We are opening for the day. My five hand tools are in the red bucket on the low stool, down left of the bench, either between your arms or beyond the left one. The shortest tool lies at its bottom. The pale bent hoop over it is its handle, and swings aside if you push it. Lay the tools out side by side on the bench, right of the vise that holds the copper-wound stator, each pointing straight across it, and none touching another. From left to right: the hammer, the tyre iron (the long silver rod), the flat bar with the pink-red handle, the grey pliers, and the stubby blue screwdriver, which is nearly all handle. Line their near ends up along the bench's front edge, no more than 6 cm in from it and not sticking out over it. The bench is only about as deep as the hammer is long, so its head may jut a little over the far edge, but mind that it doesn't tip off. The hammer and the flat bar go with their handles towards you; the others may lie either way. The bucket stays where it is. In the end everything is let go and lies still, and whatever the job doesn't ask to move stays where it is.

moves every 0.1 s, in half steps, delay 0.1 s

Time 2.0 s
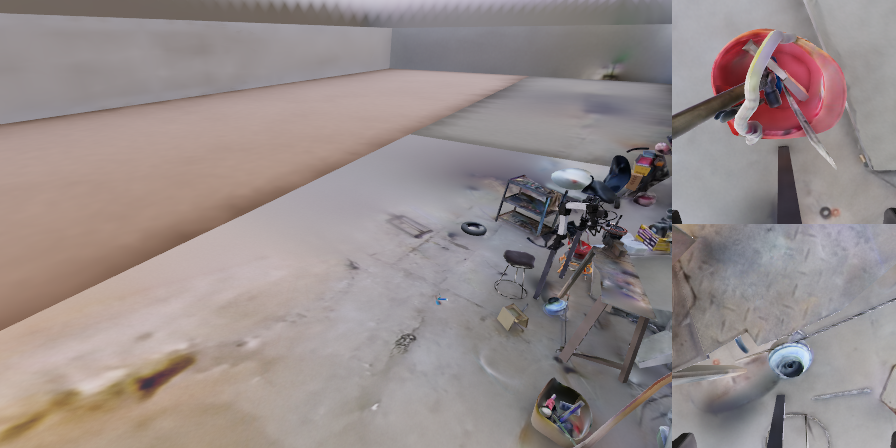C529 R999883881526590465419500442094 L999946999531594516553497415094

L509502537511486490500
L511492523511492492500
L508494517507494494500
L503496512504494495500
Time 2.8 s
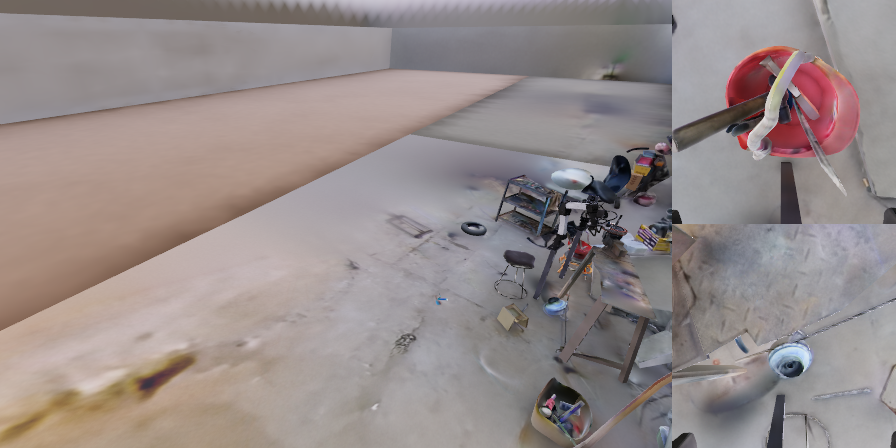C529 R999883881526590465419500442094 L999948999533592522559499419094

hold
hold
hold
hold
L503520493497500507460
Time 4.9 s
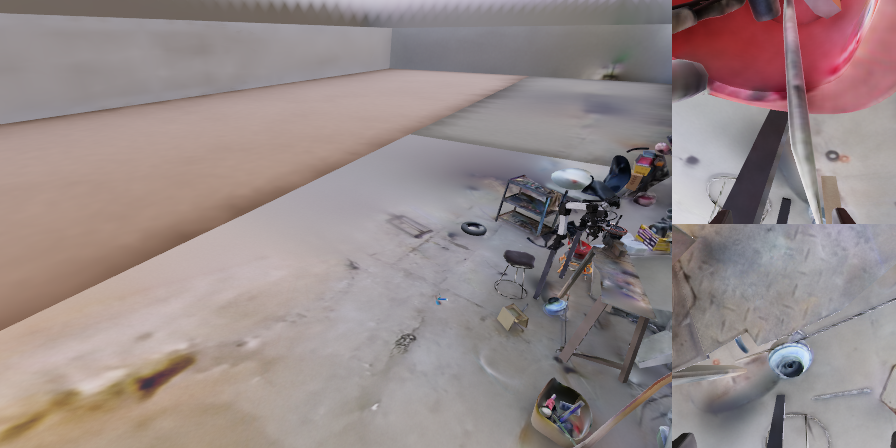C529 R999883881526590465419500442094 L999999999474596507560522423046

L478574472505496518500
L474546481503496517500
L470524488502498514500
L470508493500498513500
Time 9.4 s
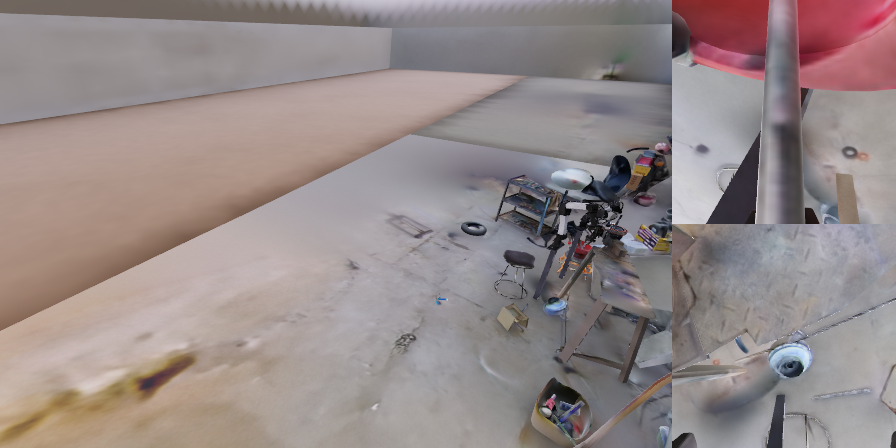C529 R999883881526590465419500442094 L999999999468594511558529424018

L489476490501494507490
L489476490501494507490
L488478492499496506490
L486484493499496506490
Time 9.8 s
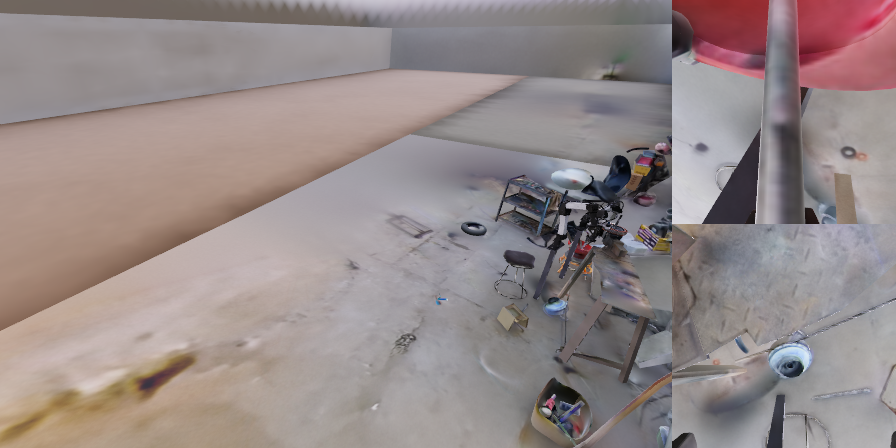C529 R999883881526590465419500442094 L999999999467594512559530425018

L485490495499498506490
L485494495499498506490
L486496498499498506490
L489498499
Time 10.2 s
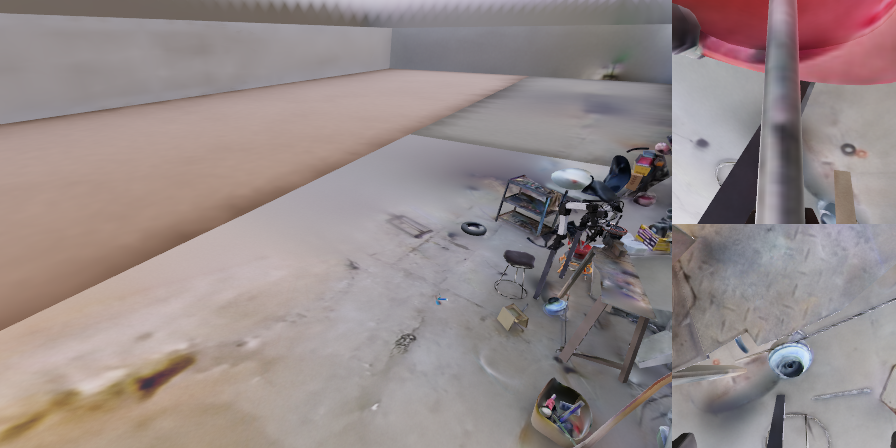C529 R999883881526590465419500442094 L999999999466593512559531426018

L494498499
hold
hold
hold
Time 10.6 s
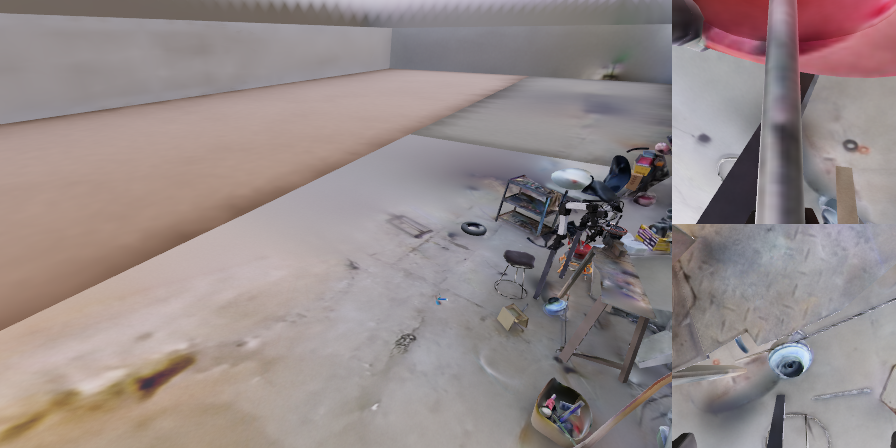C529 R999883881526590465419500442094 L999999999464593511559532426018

hold
L503480499
L505460498
L510436489506506501490
L513424482515512505490
L512416466526526510490
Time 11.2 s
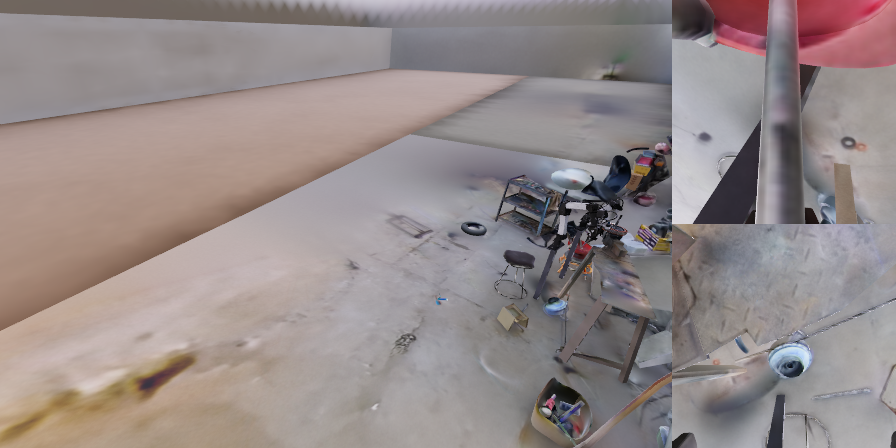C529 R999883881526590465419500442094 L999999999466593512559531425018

L507410461537536515490
L502404459537552515490
L506400459532562513490
L503406461521570512490
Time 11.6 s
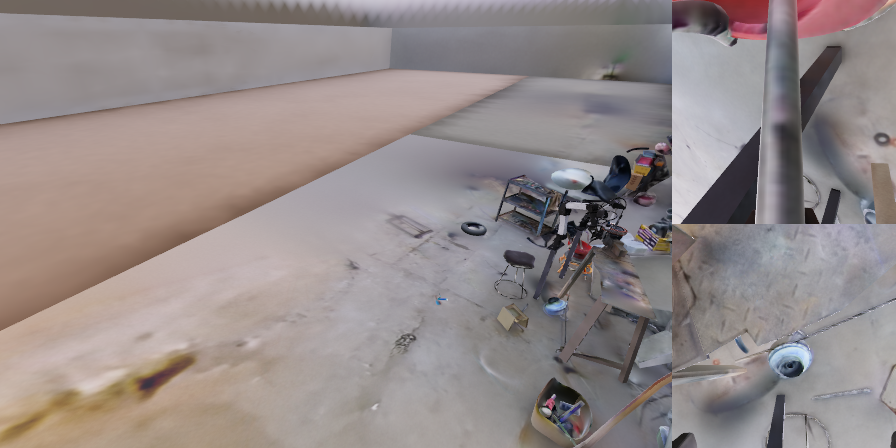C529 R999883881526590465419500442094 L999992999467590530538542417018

L500416462513574515490
L496430463502578519490
L497440459493582523490
L499450455486584524490
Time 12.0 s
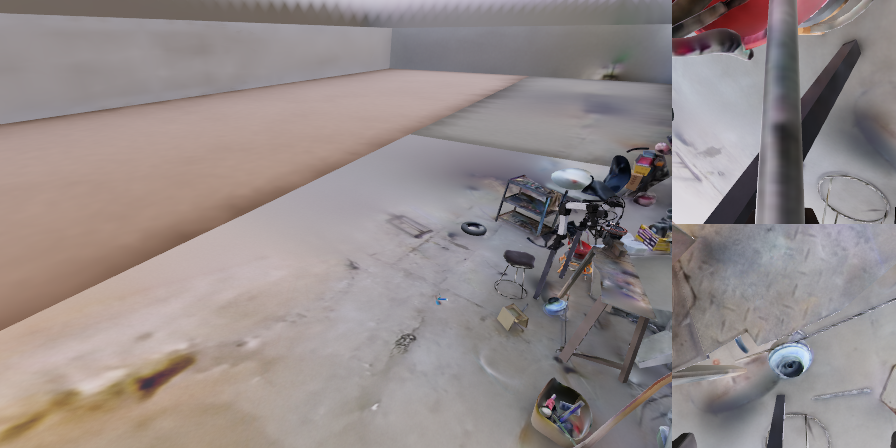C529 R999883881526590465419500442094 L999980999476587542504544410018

L500456449481586526490
L495462445476586526490
L492466438473586529490
L486468436470584530490
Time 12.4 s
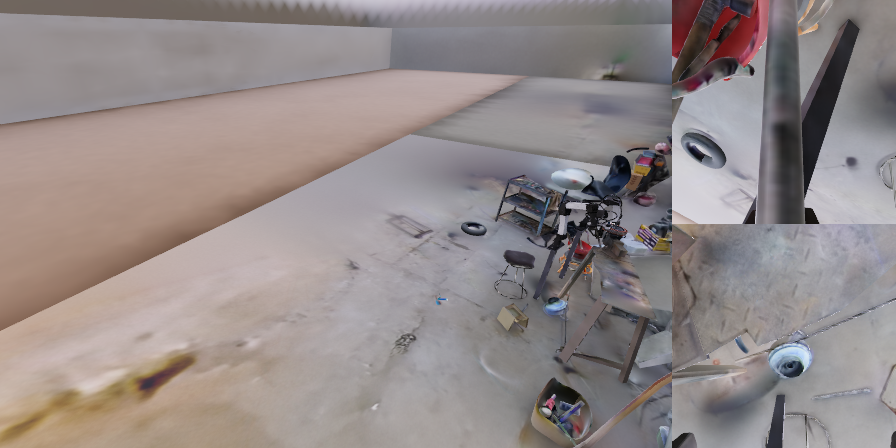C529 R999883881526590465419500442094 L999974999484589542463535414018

L483470434468584531490
L478472434467584533490
L474472433465586532490
L469472434465586532490
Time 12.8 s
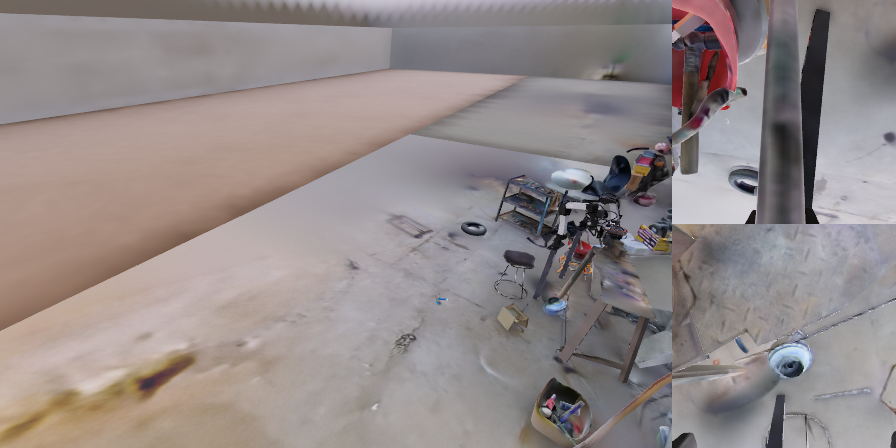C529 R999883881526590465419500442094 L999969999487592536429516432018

L465470435462586533490
L458468438460586532490
L451468439460586534490
R513502524498490504460 L443466442457586535490
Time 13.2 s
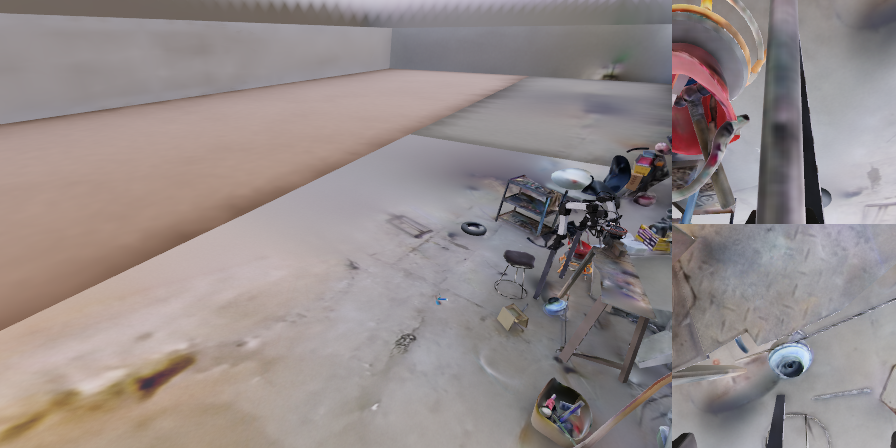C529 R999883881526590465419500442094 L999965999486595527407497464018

R524504547496478509460 L436468448459584536490
R538506582493464514478 L426466451456584537490
R542502606487454518500 L418464454455584539490
R539500623484446519500 L408460456452582541490
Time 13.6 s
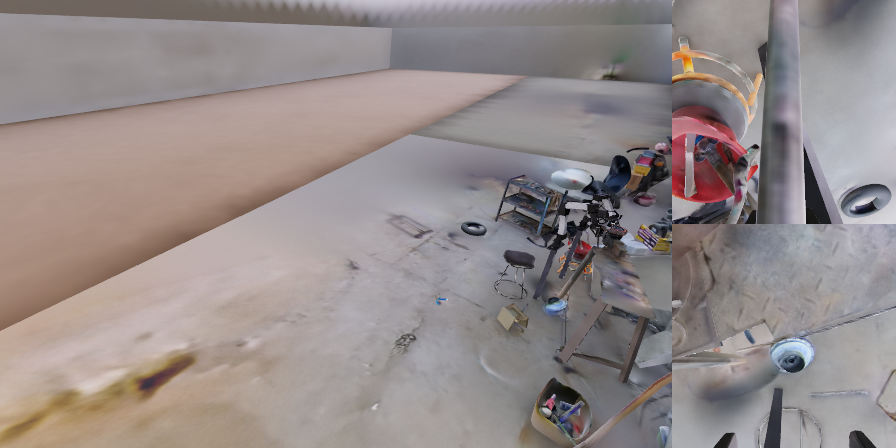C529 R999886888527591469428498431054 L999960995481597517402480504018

R531506630483444521500 L402456456449578542490
R522514626484444524500 L389450454445572547490
R518520621483446523500 L377442451440568551490
R511522612482448520500 L366432441436558560490
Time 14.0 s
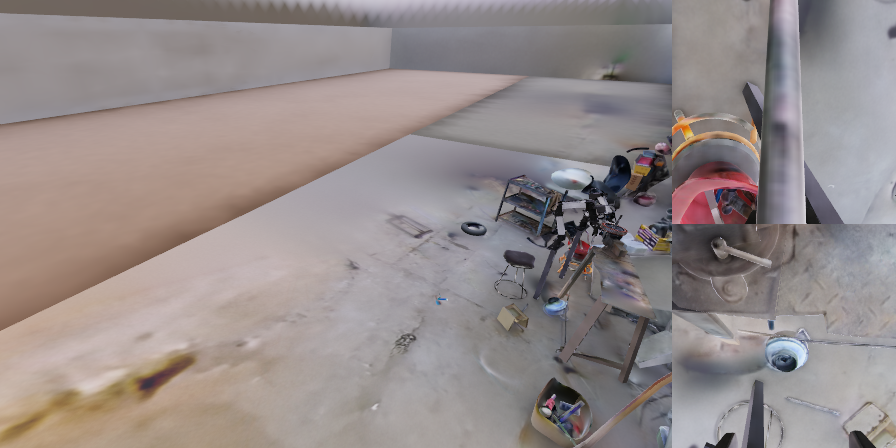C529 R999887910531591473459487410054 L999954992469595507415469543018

R509522606481450517500 L360424431433550568490
R507520603480450515500 L356422430435538577490
R507520603479450512500 L353420428434530584490
R505526606475448510500 L366428437438522588490
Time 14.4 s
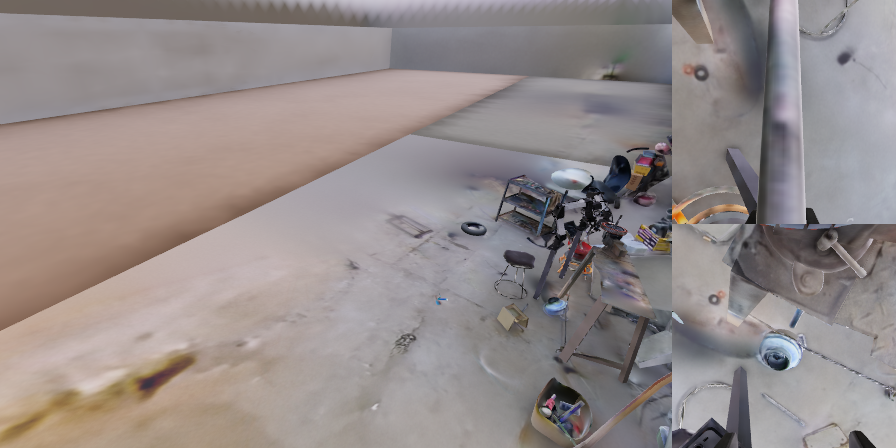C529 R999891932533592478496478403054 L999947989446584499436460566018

R509530608473446510500 L380432445442516590490
R513540612470444508500 L405436453450510582490
R520546616467444504500 L424436460452508577490
R527554617465444499500 L443434457453508566490
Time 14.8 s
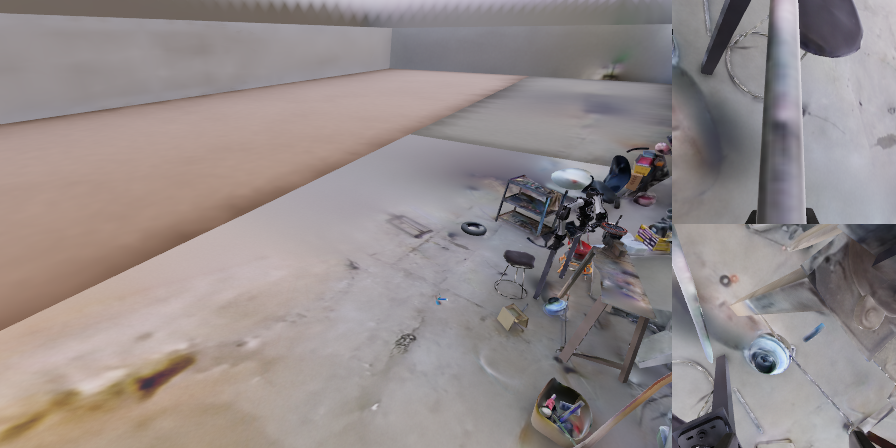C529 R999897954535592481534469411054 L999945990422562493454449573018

R532556615466446493500 L454436461456508556490
R539562590470456488500 L466440460459508545490
R544566570475464488500 L474446461464510534490
R547556531484478488500 L480450462467510528490
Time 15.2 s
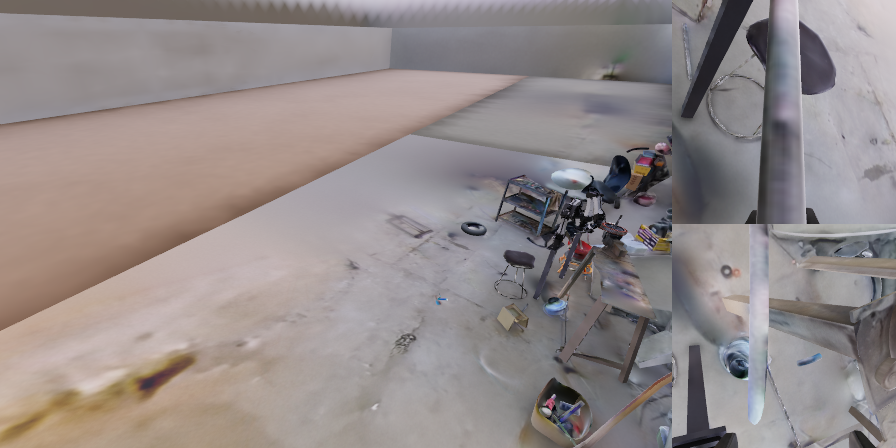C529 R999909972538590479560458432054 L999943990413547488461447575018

R547546509491488487500 L483454465469510523490
R537524497494494488500 L483456465470508521490
R527506495496496489500 L485458466470508521490
R520494496495498491500 L487460467471508519490
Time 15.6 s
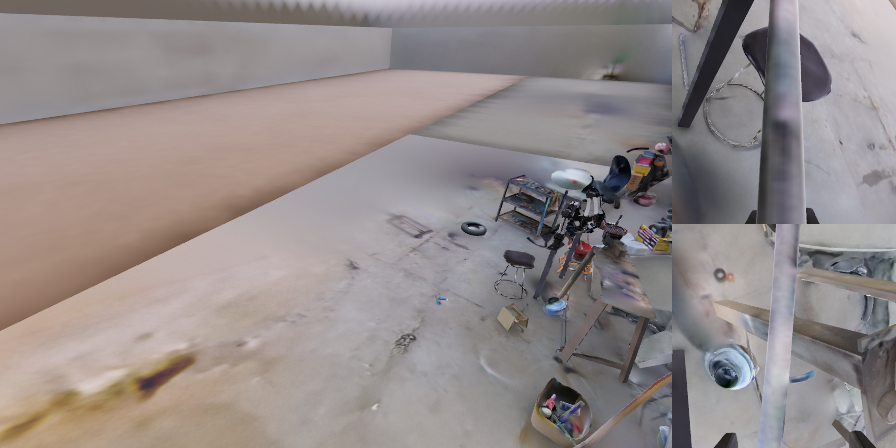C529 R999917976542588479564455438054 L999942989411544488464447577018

R512496493494498493500 L490464471474506517490
R509496491494500495500 L492468474477506511490
R507496490494500495500 L495474478480504508490
R507496490493500497500 L497484488487502505490
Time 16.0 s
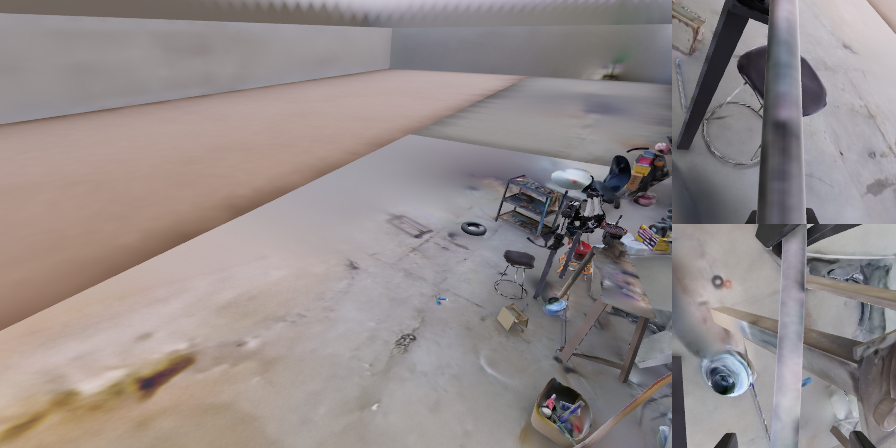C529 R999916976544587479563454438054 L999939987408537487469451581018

R503498493 L498496495493502501490
R503500495
L501504503
L501504503
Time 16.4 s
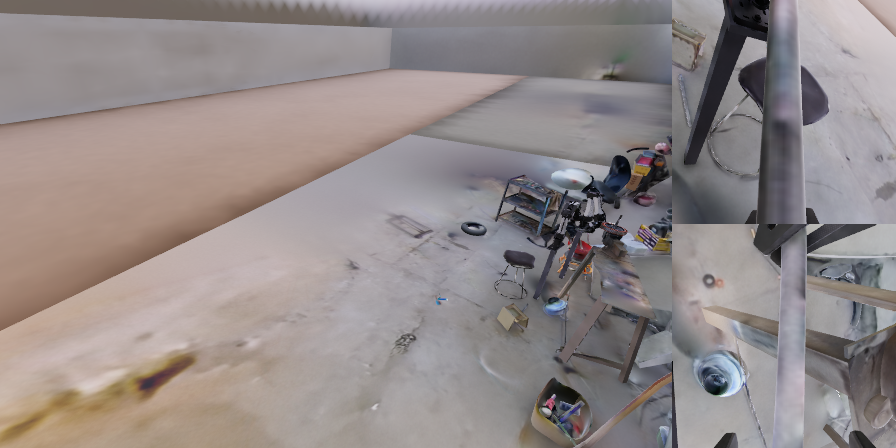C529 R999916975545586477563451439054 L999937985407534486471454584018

L501504503
L501504503
L501504503
L501504503
L501504503
L501504503
L501504503
R505514498499506497500 L501504503
R512526497498510495500 L501504503
R519536493498508495500
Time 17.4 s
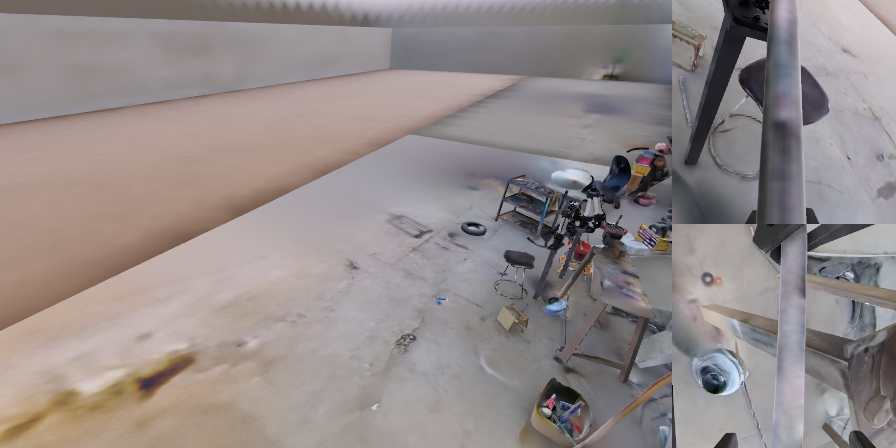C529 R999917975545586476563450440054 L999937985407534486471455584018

R525532494501508494500
R524522496503506493500
R524514500505502494500
R521512503505500494500
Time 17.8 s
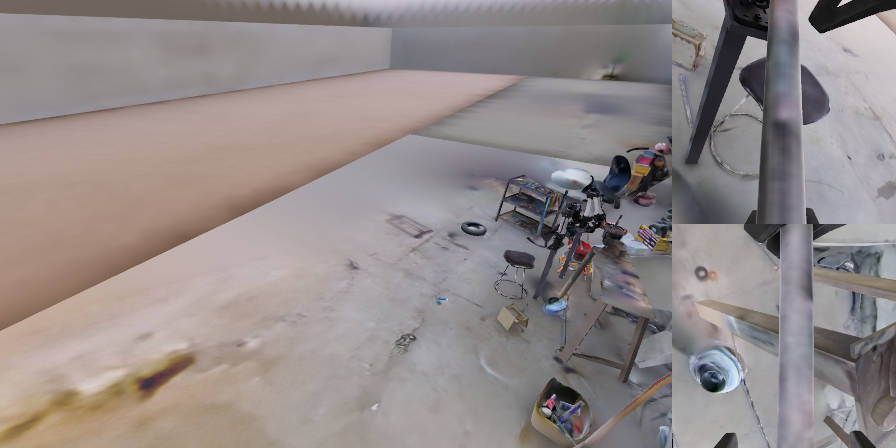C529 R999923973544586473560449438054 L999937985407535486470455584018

R519512502503500495500
R516512503
R514512502
R515512501
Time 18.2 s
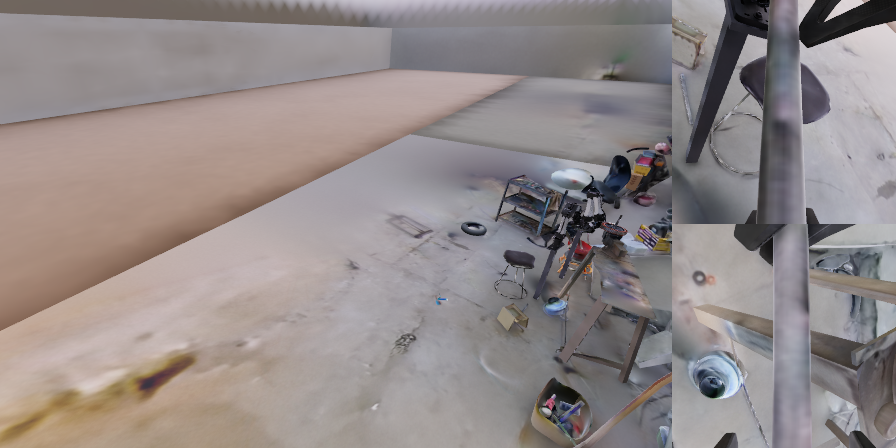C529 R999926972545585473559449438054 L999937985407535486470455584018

R513510502
R511506505
R508502506
R506500505
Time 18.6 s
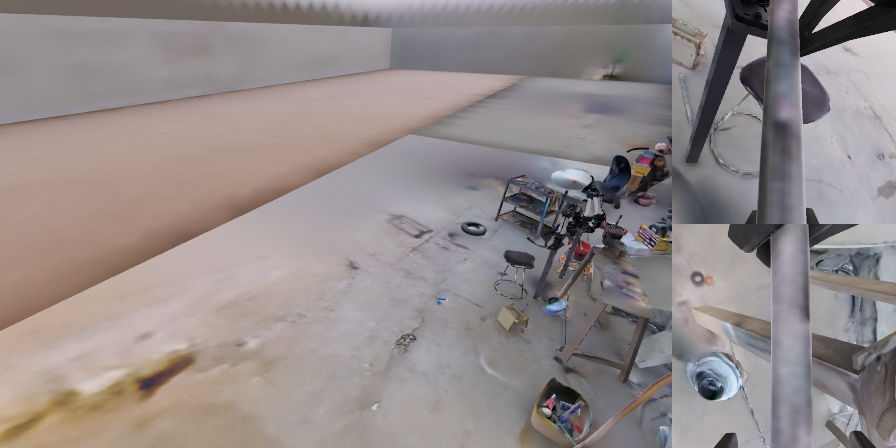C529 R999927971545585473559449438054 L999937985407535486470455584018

R505498504
R505498504
R505498504
R503498504
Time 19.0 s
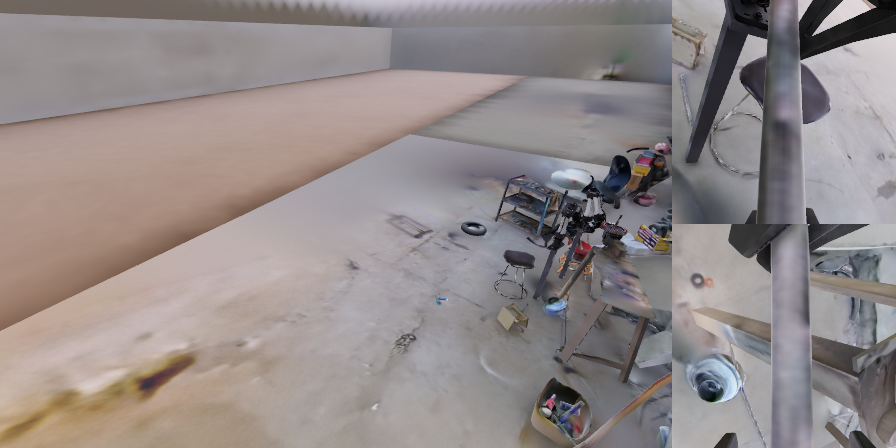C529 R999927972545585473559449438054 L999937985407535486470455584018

hold
hold
hold
hold
R500500500502500501460
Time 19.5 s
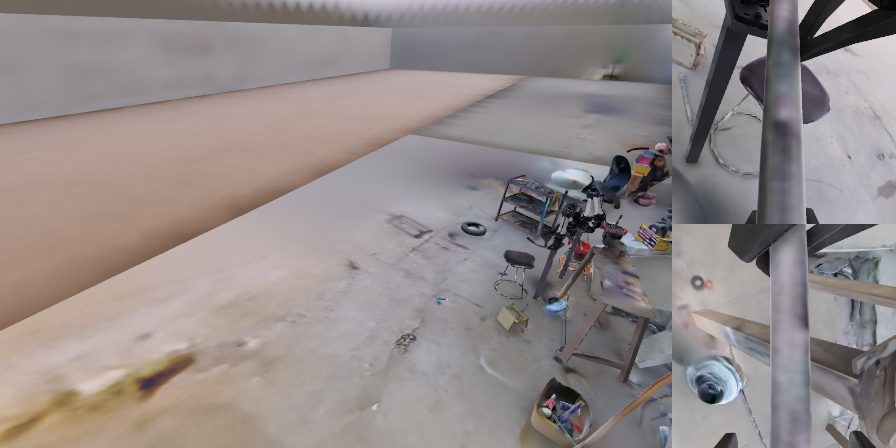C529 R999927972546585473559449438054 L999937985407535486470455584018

R500500500500500500460
R500500500502500501465
R503498499500500500481
R500498500500500500481
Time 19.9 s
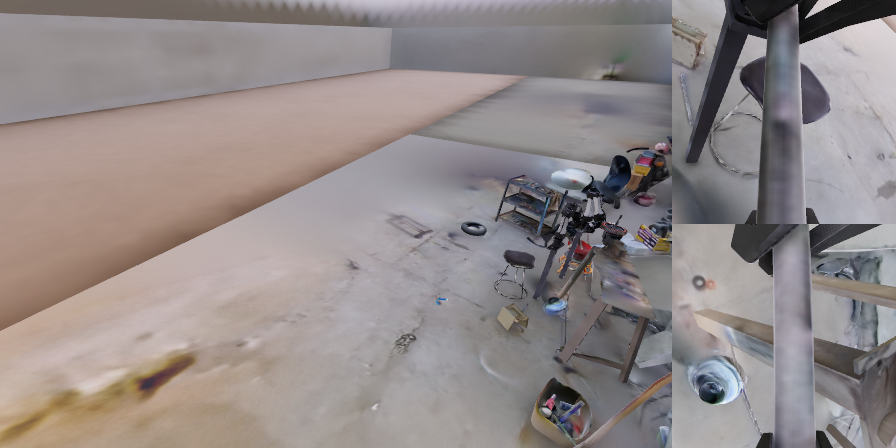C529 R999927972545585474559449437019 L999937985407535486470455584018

R502498501500500500481
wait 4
R508490502501500494490 L503510504504498495540
R516480503503502488490 L506520507508496493540
R522470506506502483490 L509530509512494488540
R529462509508504479490 L512540512517494484521
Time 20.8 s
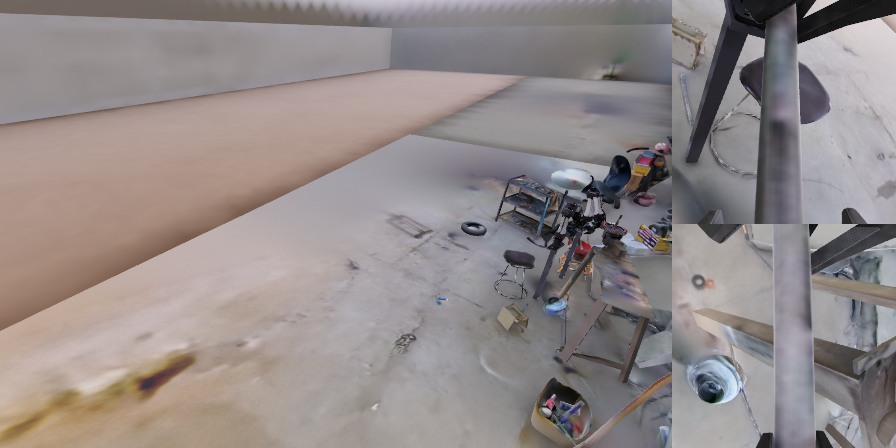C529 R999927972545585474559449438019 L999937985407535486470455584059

R529462509508504479490 L521534517517494484515
R525464508505504480490 L531526519516496485506
R523464508507504481490 L547510527514502489500
R523464508507504481490 L560496526512504493500
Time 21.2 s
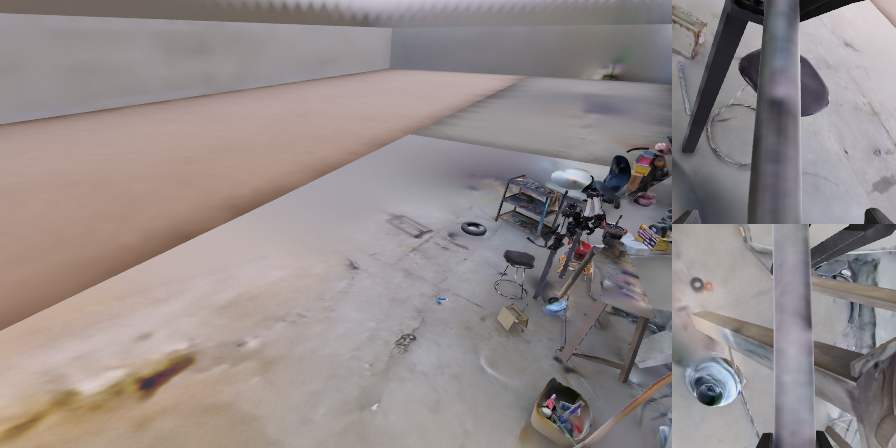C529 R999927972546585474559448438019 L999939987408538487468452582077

R523466508507504481490 L567482532509510495500
R521466508506504483490 L564476548510514498500
R518468509508504484490 L540482552512516499500
R512474508506502487490 L516490550512516499500
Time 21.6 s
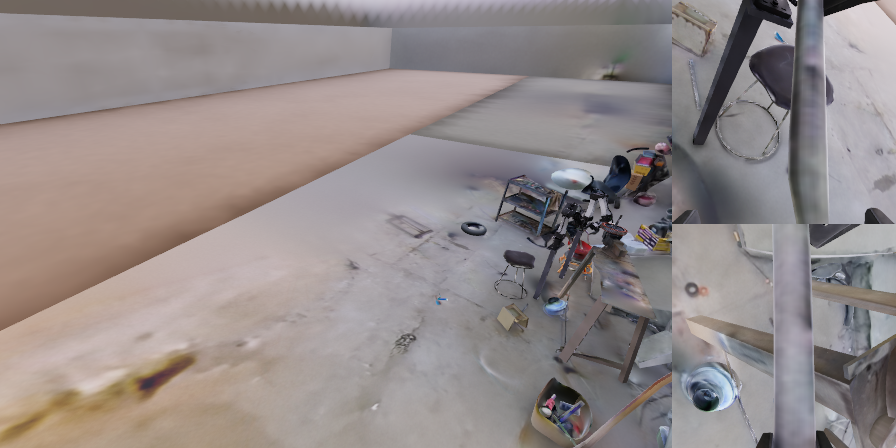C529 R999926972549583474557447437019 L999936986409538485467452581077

R505482504506502492490 L500496542512516497500
R502488501504502495490 L501502531512510497500
R500494500 L502504523513508495500
L504506520513506495500
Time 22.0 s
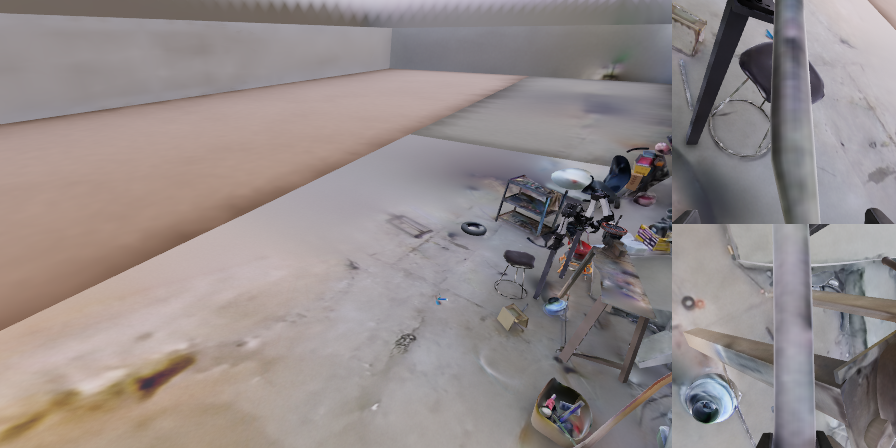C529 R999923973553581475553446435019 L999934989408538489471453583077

L503504517512504497500
L503502512510502498500
L501502507507500499500
hold
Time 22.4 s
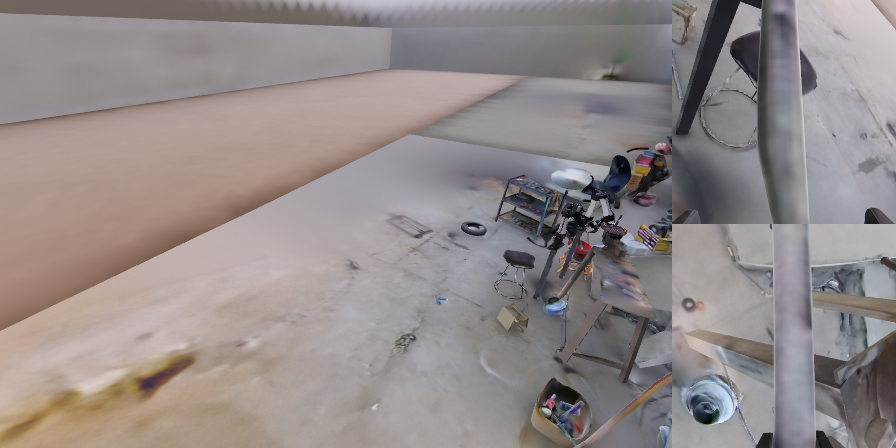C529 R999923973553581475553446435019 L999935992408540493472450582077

hold
hold
hold
R480496491 L514504504
R460490481 L525508508499496502500
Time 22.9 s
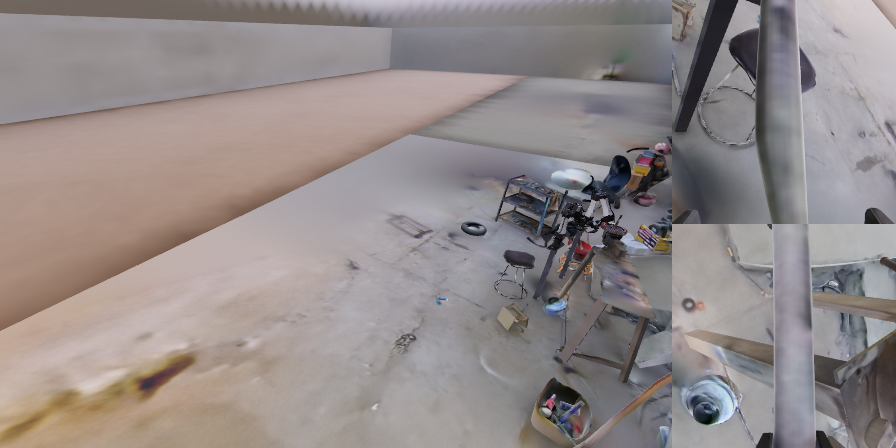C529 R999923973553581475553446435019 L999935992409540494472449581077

R441484465499498506490 L535512519507508499500
R423490452496498514490 L535512530512524497500
R414502439492496527490 L546510539525538494500
R410510433490496535490 L556510549535544492500
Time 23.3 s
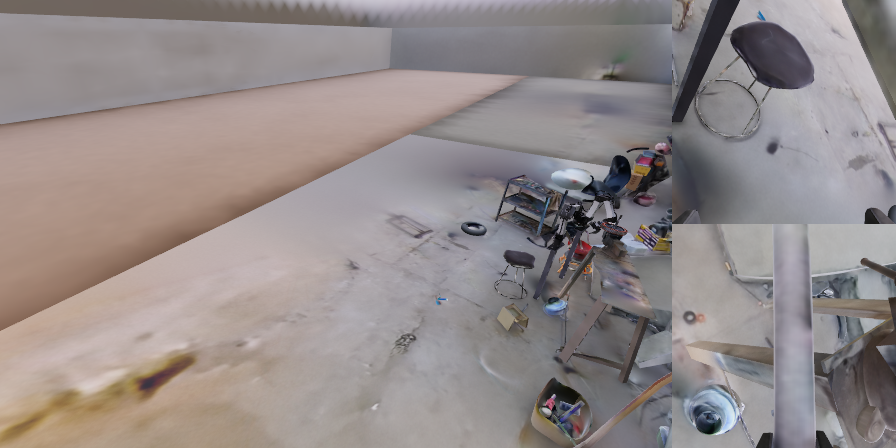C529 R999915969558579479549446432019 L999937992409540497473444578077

R403514421490496544490 L585510554551532491460
R395512408491496551490 L606510557562522490460
R381506395493498557490 L613514560569498491460
R371500390494498559490 L606514566572480492463
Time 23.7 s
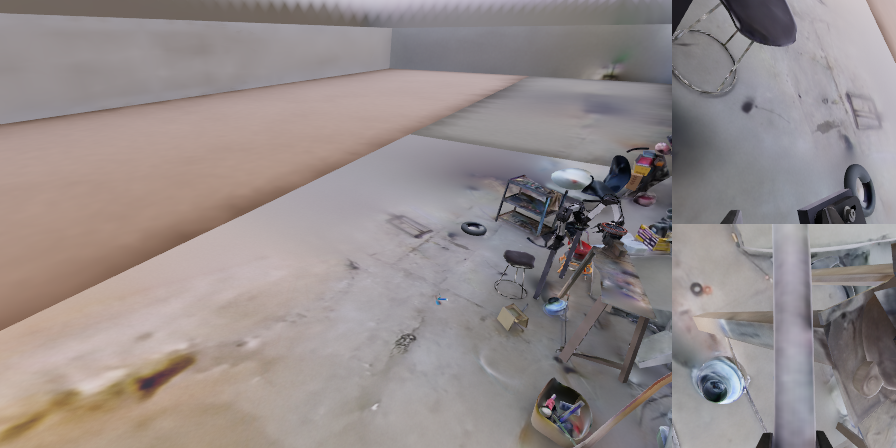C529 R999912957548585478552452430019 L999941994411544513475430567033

R360494385496502556490 L590516571574464493473
R353492386497506554490 L579516571572456492500
R358494393495516548490 L568518567568450492500
R373494404493522543490 L562522565566446491500
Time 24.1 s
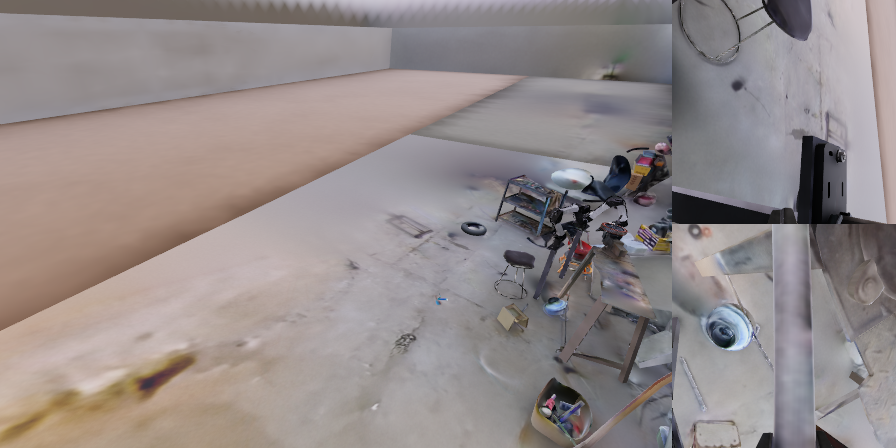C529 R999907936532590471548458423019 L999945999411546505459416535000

R395486413493532534490 L558526565562442490500
R412476414492540527490 L559534563560440486500
R430468414492548523490 L559540563556440485500
R443466411493554523490 L557544562554438484500
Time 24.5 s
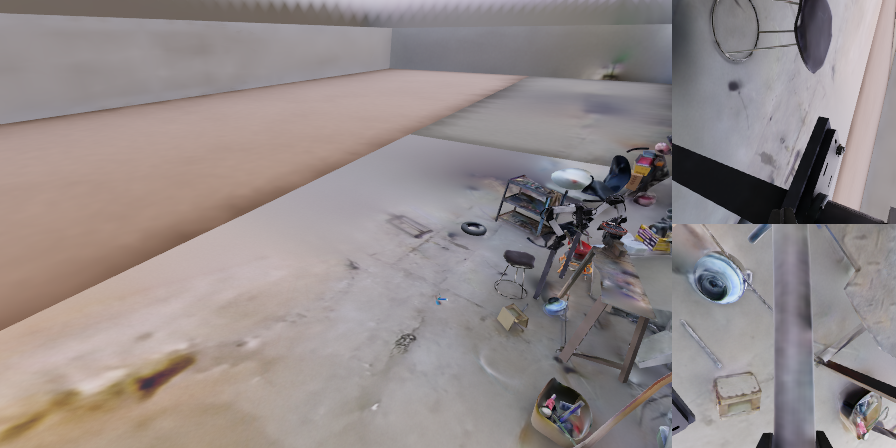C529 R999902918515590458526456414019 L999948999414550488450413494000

R468480394498558519490 L555546566555438482500
R494498378505562513490 L556546569555436482500
R526522357509554495490 L552544571555436482500
R550534342505546476490 L551540575555436482500
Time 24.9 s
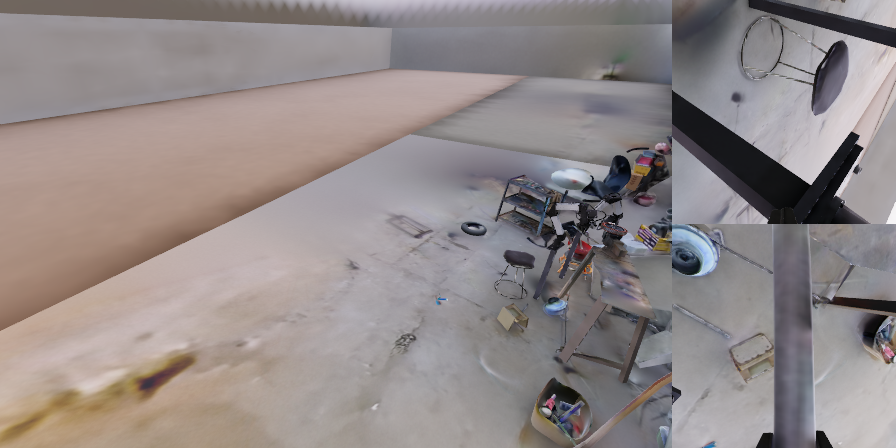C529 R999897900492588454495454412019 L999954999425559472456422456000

R571546337505534456490 L549538579555434482500
R588550338505522443490 L546534584556434480500
R607556340508508435490 L542534589555432482500
R620560344509498429490 L536534592554432484500
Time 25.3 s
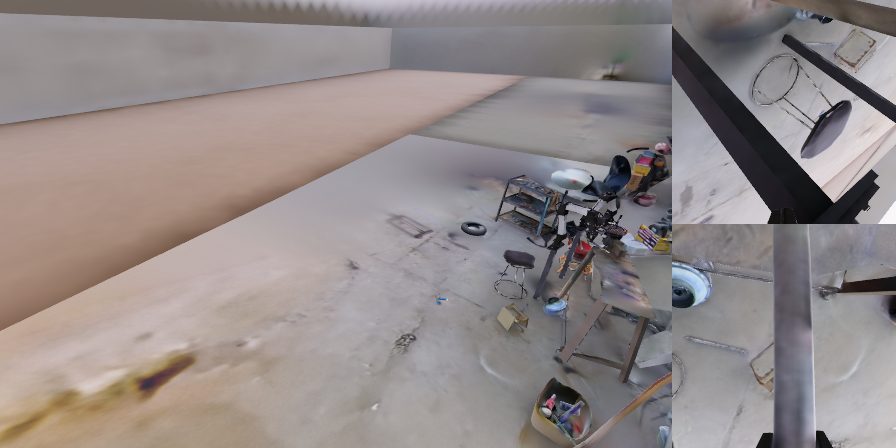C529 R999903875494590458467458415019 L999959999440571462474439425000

R623558357511492430490 L530534596553430485500
R622554368511488430490 L526534599555430486500
R616552380510488432490 L527534601556430485500
R611554387511488434490 L527534606556430485500
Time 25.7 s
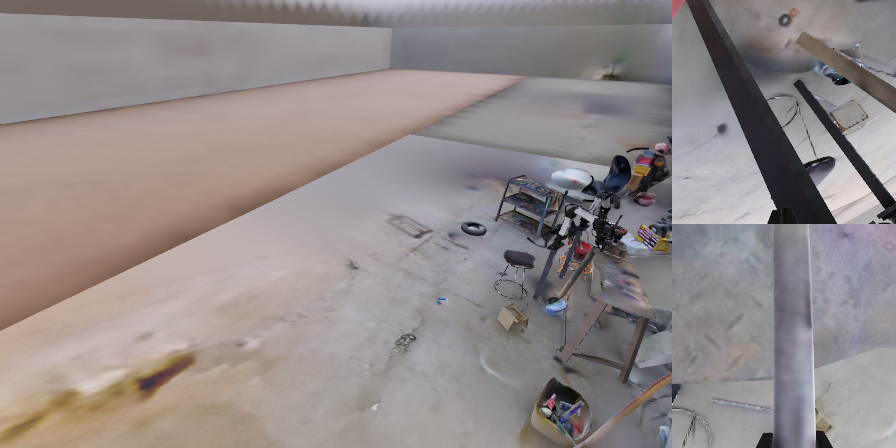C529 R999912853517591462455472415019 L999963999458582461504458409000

R600560397512490442490 L526534610556428485500
R593564402512492446490 L526536614556426485500
R581572414511494450490 L524536618556426485500
R573578422511496454490 L527536621558424485500
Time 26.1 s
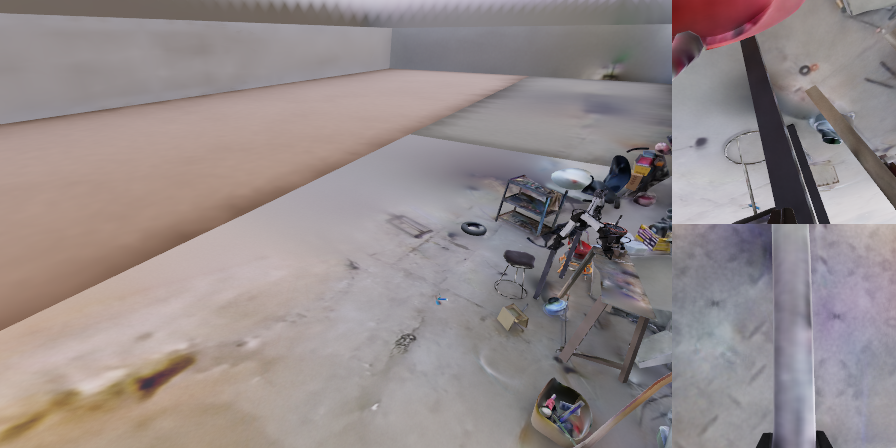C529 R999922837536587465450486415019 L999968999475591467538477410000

R560582440510496460490 L525538625558424485500
R553582450507494466490 L524542627556424485500
R542574471506492474490 L519550619553428485500
R535568486504492478490 L516558611551430486500
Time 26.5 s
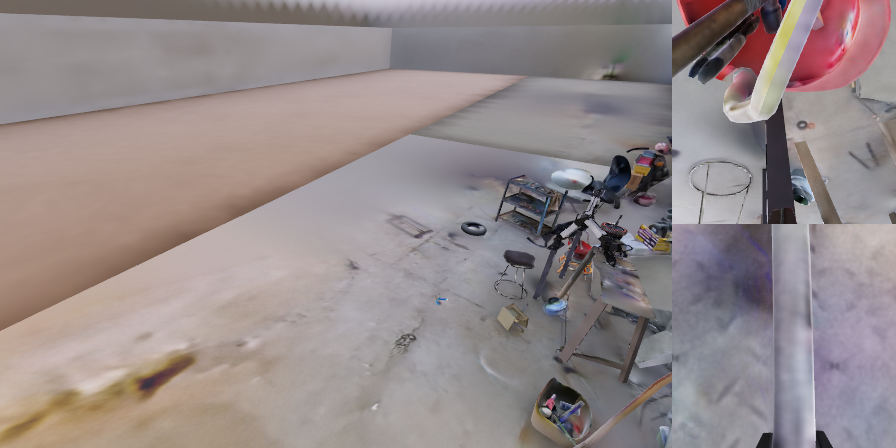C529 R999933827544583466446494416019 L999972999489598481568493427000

R529562498505490480490 L513574595543438489500
R525566508508490484490 L512584583540446490500
R523568513511490485490 L510588567534460489500
R521568517513490486490 L511588552531470490500
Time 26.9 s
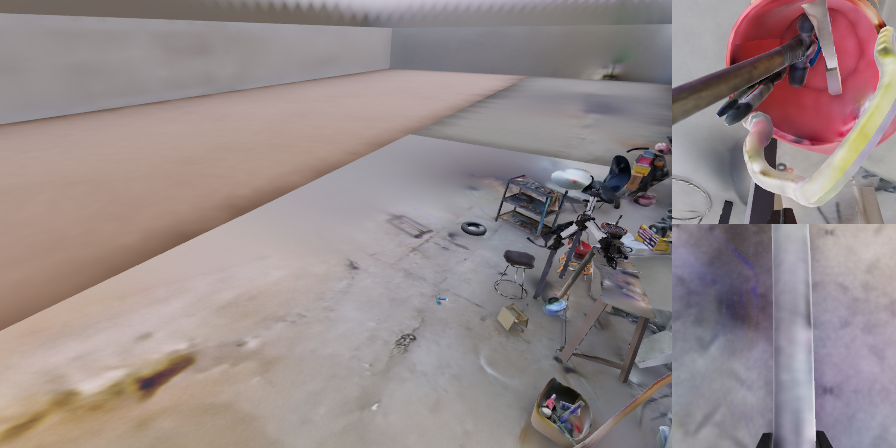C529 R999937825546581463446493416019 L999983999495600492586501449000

R520560518513490486490 L511580538524482491500
R520552518513490486490 L512572530521490492500
R520548518512490488490 L511546527521494492500
R520548518512490488490 L511524527519496493500
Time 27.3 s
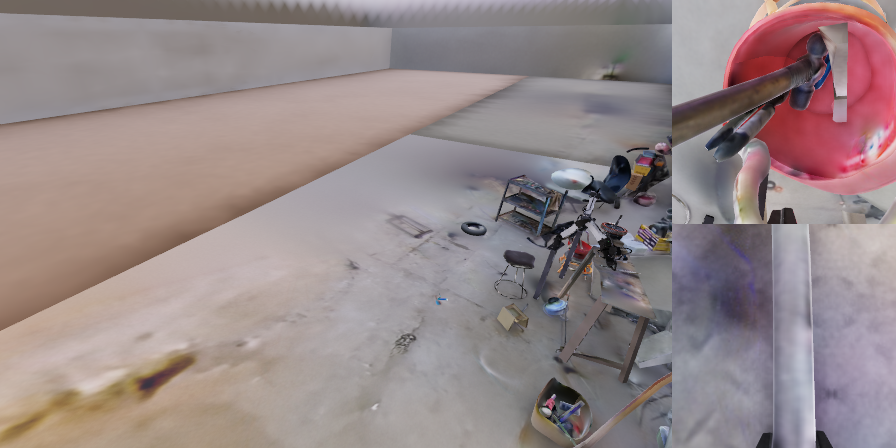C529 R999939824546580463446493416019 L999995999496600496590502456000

R519548520512490488490 L511510527519496493500
R519548520512490488490 L509508524518496495500
R517544521514490489490 L508506521515496496500
R515526516510492489490 L505506518514496498500
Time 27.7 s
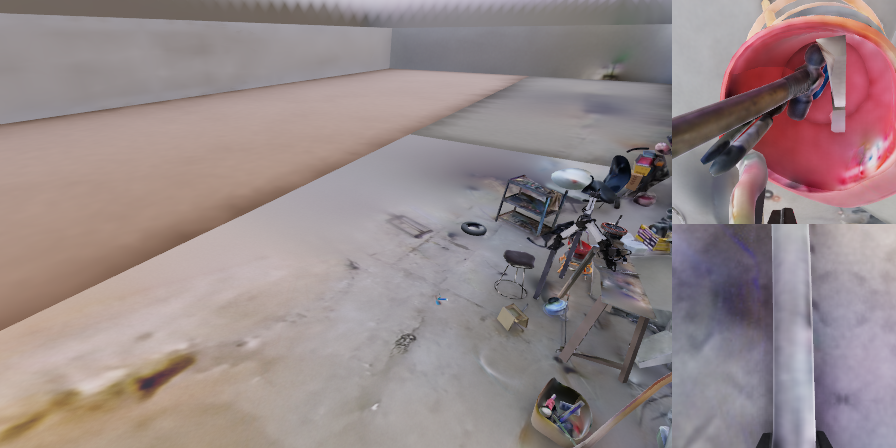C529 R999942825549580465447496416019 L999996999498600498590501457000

R509516513507494494490 L504506515512498499500
R505516513507496499490 L505504513510498498500
R500516513506498501490 L506504510505500498500
R498514513506498501490 L505502504
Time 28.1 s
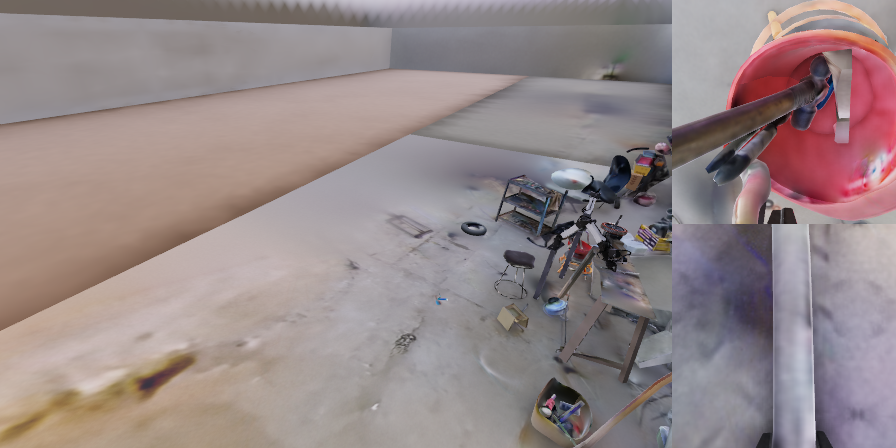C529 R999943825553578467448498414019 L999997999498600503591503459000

R497514512506498501490 L504500502
R497514512505500503490
R498514510505500503490
R498514510505500503490
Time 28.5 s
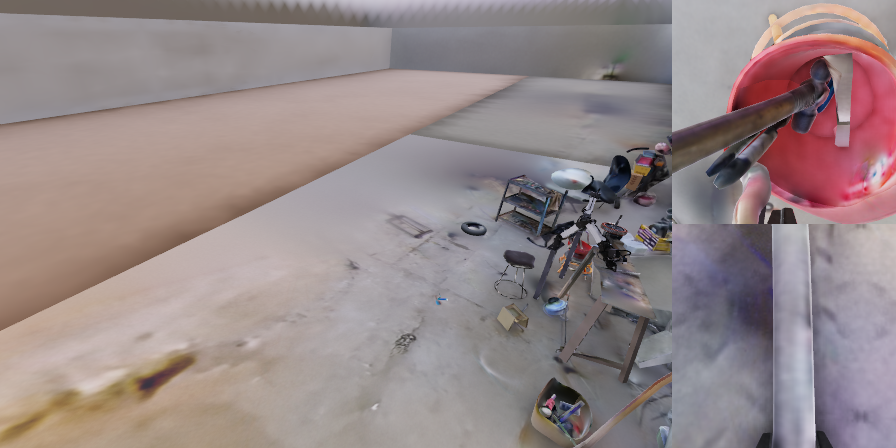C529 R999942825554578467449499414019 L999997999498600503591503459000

R494514508505500503490
R496514509505500503490
R496514509505500504490
R496514509505500504490 L504500502
R494514508505500504490 L504500502
R494514508505500503490 L503500504
R494514508505500504490 L503500504
R497512507 L504500502
R497512507 L504500502
R495512506 L504500502
R493512506
R496510505
R496510505
R496510505
R496510505
R496510505
R496510505
R494510504
R496502505
R496494505
R496494505504502502520
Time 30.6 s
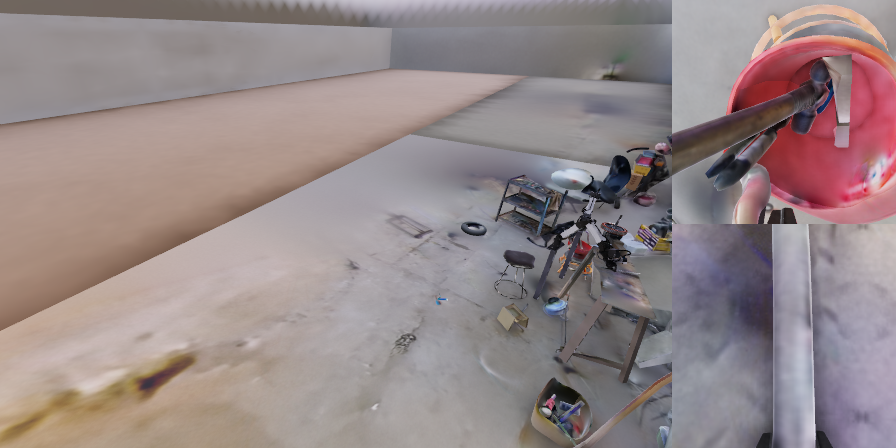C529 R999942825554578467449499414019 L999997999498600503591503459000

R494496504504502502520
R496494505504502502517
R495496502503504504500
R495496502502504505500
